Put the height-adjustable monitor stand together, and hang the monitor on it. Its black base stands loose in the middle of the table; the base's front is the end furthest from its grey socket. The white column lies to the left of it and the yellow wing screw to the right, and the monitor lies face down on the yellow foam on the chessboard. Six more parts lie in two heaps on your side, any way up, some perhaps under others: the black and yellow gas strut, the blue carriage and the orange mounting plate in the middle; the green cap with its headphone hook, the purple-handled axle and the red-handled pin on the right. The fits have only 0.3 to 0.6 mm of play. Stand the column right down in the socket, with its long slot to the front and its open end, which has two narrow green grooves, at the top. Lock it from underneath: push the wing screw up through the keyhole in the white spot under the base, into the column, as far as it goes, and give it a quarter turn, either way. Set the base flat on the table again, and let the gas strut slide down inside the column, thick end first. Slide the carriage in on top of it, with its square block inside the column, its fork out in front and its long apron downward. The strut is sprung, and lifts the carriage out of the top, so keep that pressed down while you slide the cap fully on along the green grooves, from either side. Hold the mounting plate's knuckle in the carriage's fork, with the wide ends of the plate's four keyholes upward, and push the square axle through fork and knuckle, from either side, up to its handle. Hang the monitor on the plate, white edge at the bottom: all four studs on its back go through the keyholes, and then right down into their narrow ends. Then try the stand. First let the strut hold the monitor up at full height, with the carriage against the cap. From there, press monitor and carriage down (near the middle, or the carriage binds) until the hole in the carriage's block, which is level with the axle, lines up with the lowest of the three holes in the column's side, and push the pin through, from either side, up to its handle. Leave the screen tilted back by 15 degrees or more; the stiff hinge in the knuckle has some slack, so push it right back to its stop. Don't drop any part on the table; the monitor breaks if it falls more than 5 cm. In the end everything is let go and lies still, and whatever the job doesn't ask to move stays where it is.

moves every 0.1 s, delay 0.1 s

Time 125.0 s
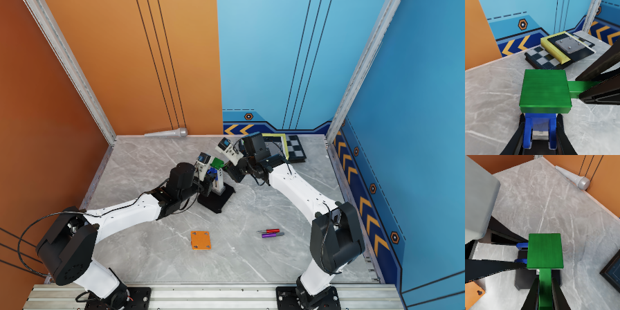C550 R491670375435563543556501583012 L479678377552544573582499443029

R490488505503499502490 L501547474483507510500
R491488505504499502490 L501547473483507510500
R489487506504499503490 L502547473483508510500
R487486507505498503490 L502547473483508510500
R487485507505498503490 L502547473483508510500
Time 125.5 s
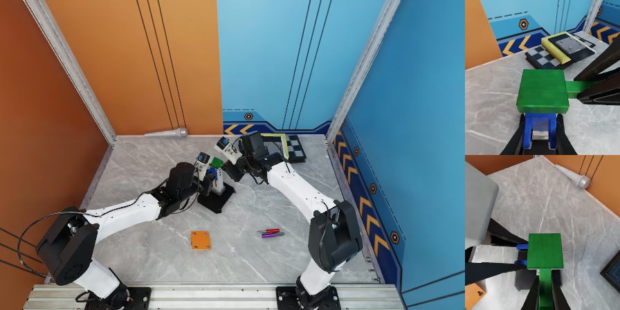C550 R490670375436564542556501583012 L479678378552544573582498443029

R487485507505498503490 L503547472483508511500
R487484507505498502490 L503547472483509511500
R487484507505498502490 L504547472483509511500
R488485507506498503490 L504547472483509511500
R488485506506498504490 L504547471484509512500
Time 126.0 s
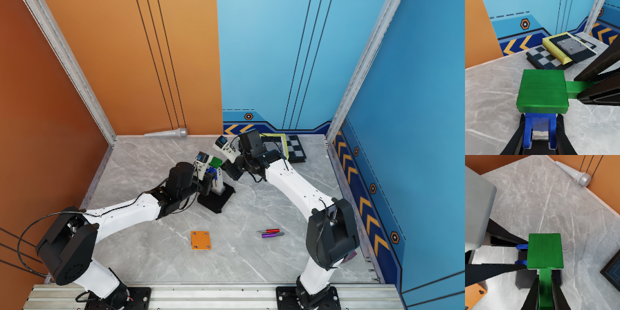C550 R489670376437566541556502583012 L478678378551544574583497444029

R488485506507498504490 L504547471484509512500
R488485506507498504490 L504547471484509512500
R488485506507498504490 L504547471484509512500
R488485506507498504490 L504547471484509512500
R488485506507498504490 L504547471484509512500
R492490504504498503519 L503539476486508510500
R497495501502499502519 L503532480489507509500
R500498500501500501516 L502525484491506508500
R506505496497501499500 L499519489492503506500
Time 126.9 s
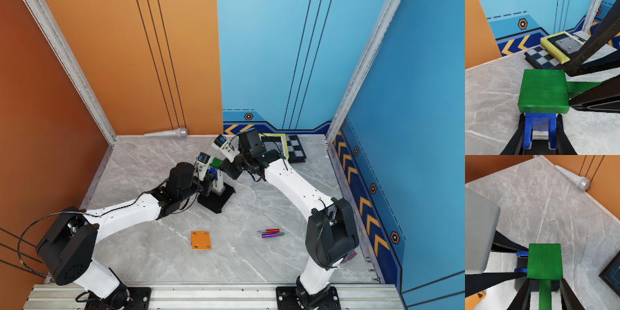C550 R488668377437565542556501583029 L479679377552544573582498443029

R506506496497501499500 L499520489491503506500
R506505496497501499500 L498516491493502506500
R506505496497500499500 L498511493494502505500
R506505496497500499500 L498508495495501504500
R505505496497500499500 L498508495495501504500
R505505495497500499500 L498506496496501504500
R504505495 L498503498496501503500
R504504495 L498500499497500503500
R503503496 L498498499498500502500
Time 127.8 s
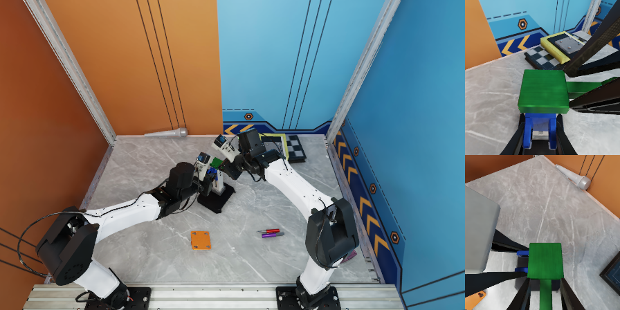C550 R488669376437565542556501583029 L479678378552544573582498443029

R503502497 L498499499498500502500
R502500499 L498499499498500502500
R501498500 L498499499498500502500
R500497500 L498499499498500502500
R500497500 L498499499498500502500
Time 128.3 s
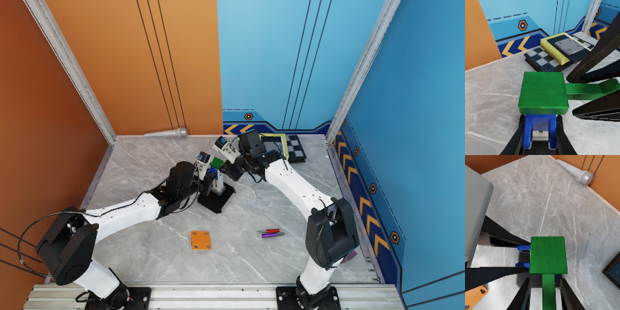C550 R489670375437567540556503583029 L479678378552544573582498443029

R500497500 L498499499498500502500
R500497500 L498500499498500502500
R500497500 L498501498
R500497500 L497502498
L497503498
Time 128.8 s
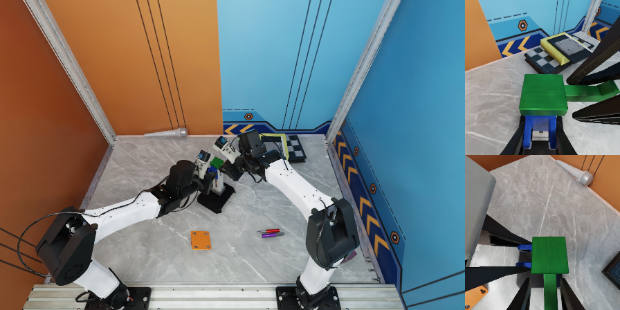C550 R489670375437567540556503583029 L479677378552545573582498443029

L498504498
L498504499
L498504499
L499504499
L499504499
L499504499
L499504499
L499504499
L499503499
L499503499
L499503499
L499502499
L499502499
L499502499
L499502499
L499502499
R508493494498500499500 L499504499499500501518
R516486488497501498500 L498506498498500502518
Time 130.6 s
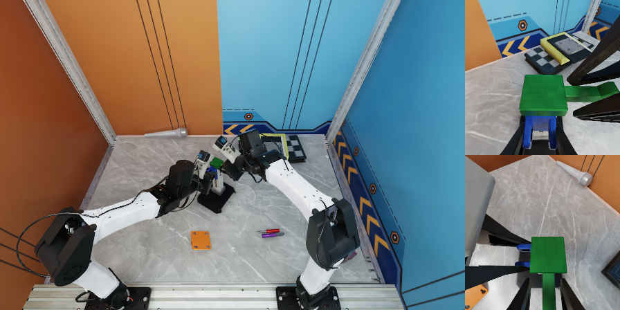C550 R489670375437566540556503583029 L479678377551547572582499442032

R521479485495505499500 L496492491500501500512
R521473485494508501500 L497467489505501496500
R515476486491513503500 L499457483508506494500
R512483487488518504500 L502452479510510493500
R512493488485521503500 L506468476509516494510
